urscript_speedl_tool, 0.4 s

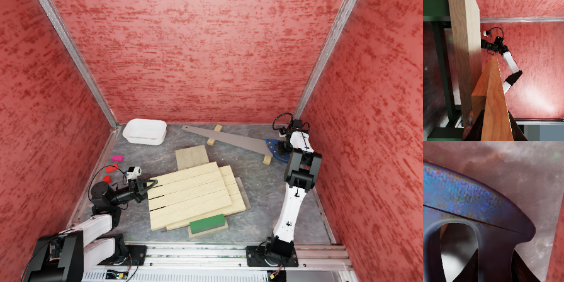R 419 855 632, 12 94 31, 98 -16 9, 28. L -229 701 353, 91 0 41, 0 -100 0, 19. Camera 885, 0 77 64, 100 0 0

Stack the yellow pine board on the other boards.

speedl(in_tool([0.000, 0.000, 0.000, 0.00, 0.00, 0.00]), a=5) # right
rq_move(254) # right
speedl(in_tool([0.003, 0.000, 0.000, 0.01, 0.01, 0.01]), a=5) # left
rq_move(255) # left
